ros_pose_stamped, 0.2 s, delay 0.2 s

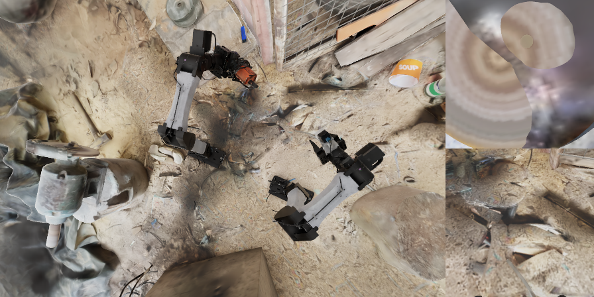R 255 -206 213, 37 67 -64, 88 -48 0, 50. L 405 206 247, 43 -44 -79, 86 -8 51, 54. Camera 167 -50 1118, -11 18 -98, 39 -90 -21
right_pose: {position: {x: 0.2547, y: -0.2063, z: 0.2132}, orientation: {x: -0.781, y: -0.461, z: -0.362, w: 0.216}}
right_gripper: {position: 0.0502}
left_pose: {position: {x: 0.4053, y: 0.2055, z: 0.2468}, orientation: {x: 0.733, y: 0.598, z: 0.030, w: 0.324}}
left_gripper: {position: 0.0540}

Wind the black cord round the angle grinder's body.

right_pose: {position: {x: 0.2506, y: -0.2030, z: 0.2168}, orientation: {x: -0.778, y: -0.463, z: -0.361, w: 0.223}}
right_gripper: {position: 0.0499}
left_pose: {position: {x: 0.3528, y: 0.1554, z: 0.1351}, orientation: {x: 0.827, y: 0.547, z: -0.022, w: 0.128}}
left_gripper: {position: 0.0135}
